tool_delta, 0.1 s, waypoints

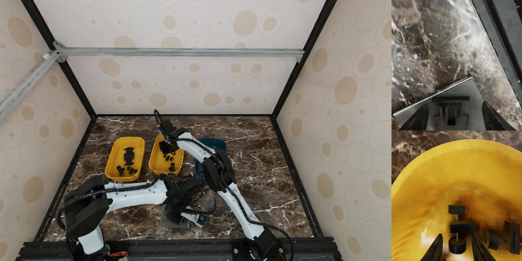R -143 844 587, -33 88 33, 85 13 52, 36. L -34 835 238, 20 97 -12, -48 -1 -88, 65. Camera 866, 1 76 65, 100 -2 0

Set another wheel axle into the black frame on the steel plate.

R497500503499500501499 L498501454509501510495
